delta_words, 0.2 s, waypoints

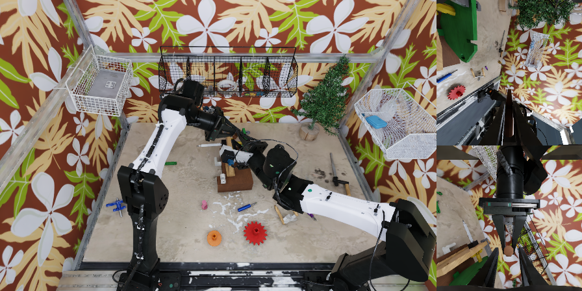R 62 540 485, -51 -2 86, 41 -88 22, 33. L 58 547 519, 90 44 -1, 43 -88 23, 10. Camera 874, 0 77 64, 100 0 0

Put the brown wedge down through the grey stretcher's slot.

R left 1 up 2 tipleft 1 close 4 L right 0 close 10
